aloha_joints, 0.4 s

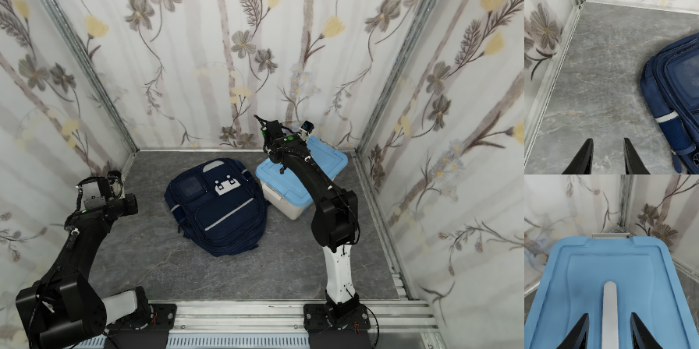R joints 25 119 119 -62 52 55, 489 -222 251, 59 -58 -55, -70 -71 0, 39. L joints 19 69 48 -25 6 5, 327 401 162, 68 13 -72, 19 -98 1, 30. Camera -134 -64 880, 63 -1 -77, 0 -100 1
[0.336, 1.200, 0.834, -0.437, 0.107, 0.091, 0.32, 0.431, 2.079, 2.072, -1.075, 0.901, 0.968, 0.41]

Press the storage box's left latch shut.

[0.336, 1.200, 0.834, -0.437, 0.107, 0.091, 0.31, 0.444, 2.011, 1.943, -0.975, 0.885, 0.870, 0.43]
